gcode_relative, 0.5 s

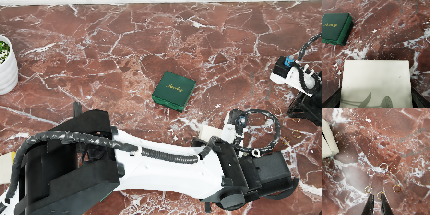R 289 -307 88, 23 34 -91, 81 -58 -1, 12. L 215 -138 48, 75 -5 -66, -21 -96 -17, 88. Camera -119 -12 727, 55 0 -83, -1 -100 0

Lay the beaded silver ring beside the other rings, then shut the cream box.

T1 G91 G1 X0.0 Y0.0 Z0.0 A0.0 B0.0 C0.0 S12.7
T2 G91 G1 X0.6 Y0.6 Z0.3 A0.0 B0.0 C0.0 S85.7
